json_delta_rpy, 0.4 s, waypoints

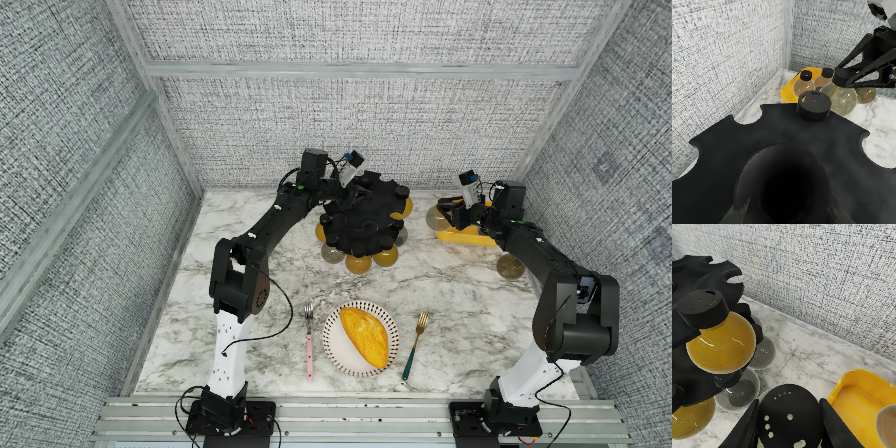R 497 -247 216, 75 51 -42, 56 -83 -2, 41. L 519 -14 252, 39 -85 -37, -91 -42 2, 38. Camera -126 66 888, 63 0 -77, 0 -100 0

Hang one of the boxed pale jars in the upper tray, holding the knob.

{"right": {"position": {"x": -53.2, "y": 53.1, "z": 18.3}, "rotation": {"roll": 0.6, "pitch": -0.1, "yaw": 16.1}, "grip": 0.37}, "left": {"position": {"x": 0.5, "y": 3.6, "z": -6.4}, "rotation": {"roll": 1.5, "pitch": 0.9, "yaw": 4.4}, "grip": 0.34}}
